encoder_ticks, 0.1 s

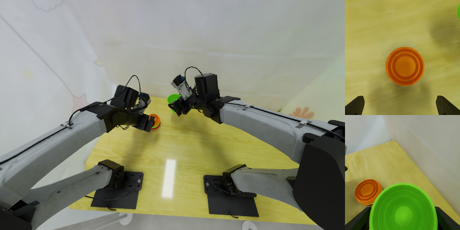R joints 26 78 45 -1 -23 -15, 324 -4 162, 52 68 -52, 79 -61 0, 80. L joints -18 61 39 -39 2 2, 246 143 102, 46 -19 -87, -36 -93 1, 92. Camera -45 -15 575, 57 5 -82, 5 -100 -3
2339,2933,2555,2034,1785,1880,80,1841,2742,2497,1606,2070,2073,92

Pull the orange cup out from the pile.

2326,2912,2540,2019,1756,1858,76,1825,2750,2494,1613,2057,2060,92
